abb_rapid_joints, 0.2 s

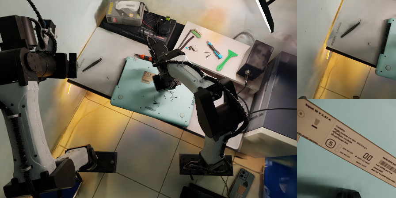R joints 28 112 77 -56 0 10, 310 -64 38, -1 -1 -100, 31 -95 0, 11. L joints 13 76 98 -85 6 12, 269 275 313, 46 0 -89, 0 -100 0, 94. Camera -15 10 892, 31 0 -95, 3 -100 1
T_ROB_R: MoveAbsJ [28.3,112.1,77.1,-55.7,0.0,9.9], vmax, fine, tool0;
T_ROB_R: g_MoveTo 10.6;
T_ROB_L: MoveAbsJ [13.2,76.1,97.8,-84.7,6.1,11.7], vmax, fine, tool0;
T_ROB_L: g_MoveTo 94.0;

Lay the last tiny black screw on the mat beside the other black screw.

T_ROB_R: g_MoveTo 8.1;
